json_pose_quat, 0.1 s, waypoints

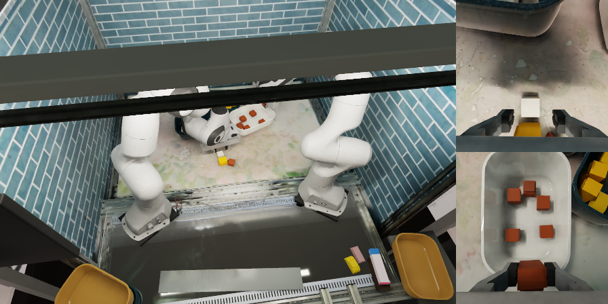R 520 -229 109, -1 0 -100, 93 37 -1, 32. L 282 40 49, 0 0 -100, 19 -98 0, 50. Camera -571 113 1191, 59 -8 -81, -13 -99 0
{"right": {"position": [0.520, -0.229, 0.109], "rotation": [0.004, -0.560, -0.829, 0.003], "gripper": 0.032}, "left": {"position": [0.282, 0.040, 0.049], "rotation": [0.001, -0.995, -0.095, -0.001], "gripper": 0.050}}

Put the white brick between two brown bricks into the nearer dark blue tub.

{"right": {"rotation": [0.003, -0.563, -0.827, 0.003], "gripper": 0.028}, "left": {"position": [0.280, 0.043, 0.049], "rotation": [0.005, -0.995, -0.097, 0.001], "gripper": 0.052}}
